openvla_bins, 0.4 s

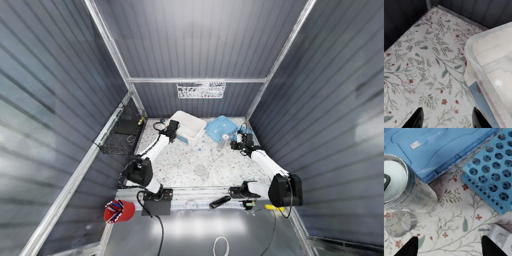R 353 132 883, -5 0 100, 100 4 5, 66. L -206 33 871, -41 -9 91, 83 -46 32, 50. Camera 902, 0 -63 -77

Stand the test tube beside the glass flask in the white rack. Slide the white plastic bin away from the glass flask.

113 130 120 103 126 126 162 158 107 128 125 106 93 117
